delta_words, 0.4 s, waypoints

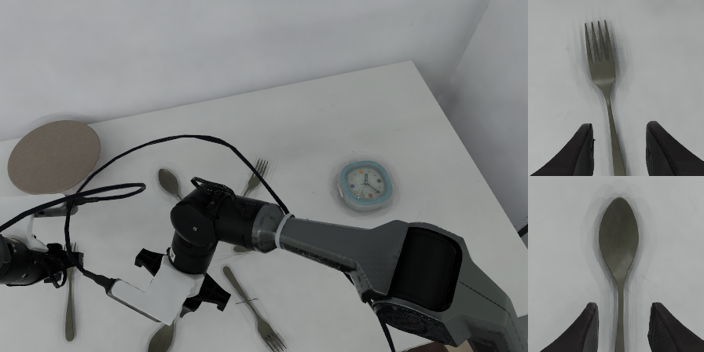R -135 692 199, -29 93 -24, -89 -17 42, 27. L -330 666 246, -2 96 29, 100 0 8, 27. Camera 770, 0 85 53, 100 0 0

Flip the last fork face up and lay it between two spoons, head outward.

R right 0 L right 6 down 28 near 33 tipnear 2 ccw 6
